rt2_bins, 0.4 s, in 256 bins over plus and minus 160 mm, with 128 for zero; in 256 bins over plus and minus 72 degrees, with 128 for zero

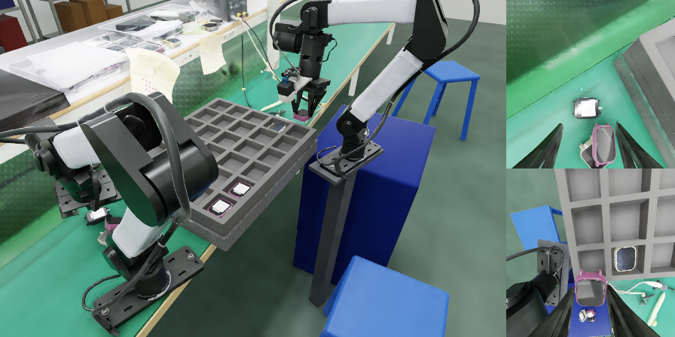R 122 -227 135, -8 19 -98, 99 16 -5, 41. L 224 318 60, 46 -13 -88, -23 -97 2, 70. Camera -402 403 581, 59 -51 -62, -65 -76 0

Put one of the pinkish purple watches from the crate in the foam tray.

0 123 139 108 127 128 135 158 127 128 127 128 128 128 62
